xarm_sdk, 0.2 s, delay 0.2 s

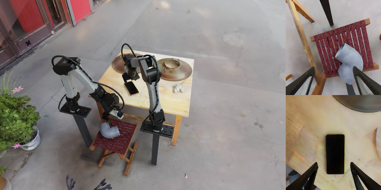R 327 -7 564, 29 24 -93, 64 -77 0, 78. L 20 8 455, -1 -34 -94, -96 28 -9, 87. Camera -657 -395 1408, 70 20 -69, 27 -96 -1
right.set_servo_cartesian([327.1, -6.9, 563.6, 179.9, -22.2, 39.9])
right.set_gripper_position(714)
left.set_servo_cartesian([20.1, 7.8, 454.9, -174.2, -19.2, -108.3])
left.set_gripper_position(793)

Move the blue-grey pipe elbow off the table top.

right.set_servo_cartesian([326.8, -7.1, 563.1, 179.9, -22.1, 39.9])
right.set_gripper_position(846)
left.set_servo_cartesian([-14.6, 70.8, 437.9, -179.5, -14.5, -139.9])
left.set_gripper_position(849)
